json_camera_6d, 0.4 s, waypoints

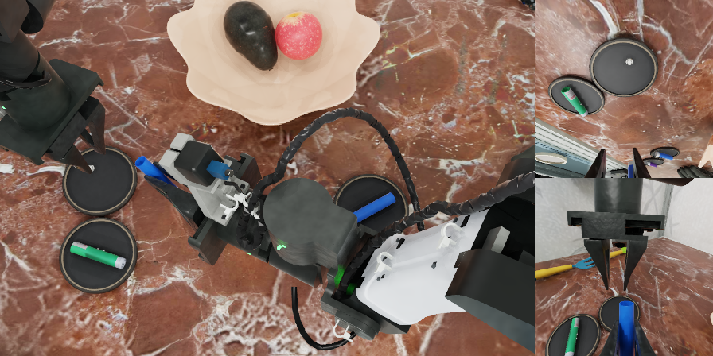R -109 -2 644, -86 -40 30, 49 -82 30, 14. L -187 -23 665, 25 51 83, 49 -80 34, 23. Camera 718, -1 -35 -94
{"right": {"position": [-0.109, -0.002, 0.644], "rotation": [-0.127, -0.407, -0.905, 0.489, -0.819, 0.299], "gripper": 0.014}, "left": {"position": [-0.187, -0.023, 0.665], "rotation": [-0.835, -0.319, 0.448, 0.490, -0.801, 0.343], "gripper": 0.023}}

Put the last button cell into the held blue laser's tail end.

{"right": {"position": [-0.109, -0.001, 0.644], "rotation": [-0.128, -0.407, -0.905, 0.489, -0.819, 0.299], "gripper": 0.007}, "left": {"position": [-0.215, -0.023, 0.747], "rotation": [-0.865, -0.466, 0.187, 0.502, -0.806, 0.314], "gripper": 0.023}}
